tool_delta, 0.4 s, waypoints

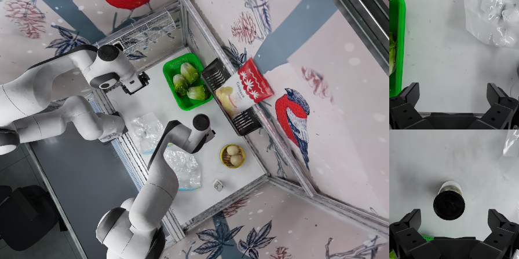R 22 966 92, -1 100 2, -81 1 -59, 85. L -307 869 312, 0 100 -3, -84 -1 -54, 85. Camera 1177, 0 100 9, 100 0 0

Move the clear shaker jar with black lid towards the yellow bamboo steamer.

R482483532500502502500
